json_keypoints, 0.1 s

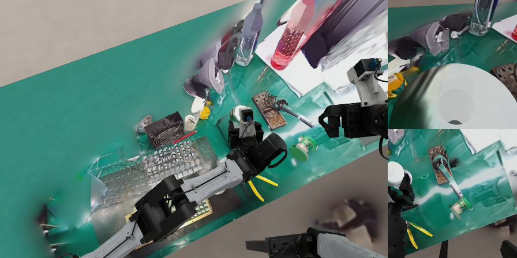R 273 -356 321, 49 0 -87, 0 -100 0, 95. L 404 -185 79, 94 0 -34, 2 -100 5, 59. Camera 56 9 817, 41 -4 -91, -11 -99 0
{"right": {"points": [215.0, -355.5, 426.2, 273.3, -298.3, 321.3, 273.3, -412.8, 321.4]}, "left": {"points": [290.9, -185.0, 119.9, 404.5, -224.0, 80.6, 402.7, -145.1, 76.6]}}

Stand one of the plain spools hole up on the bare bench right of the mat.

{"right": {"points": [214.9, -355.5, 426.3, 273.2, -298.3, 321.4, 273.2, -412.9, 321.4]}, "left": {"points": [296.8, -191.5, 100.0, 413.8, -202.5, 69.1, 410.4, -164.3, 66.7]}}
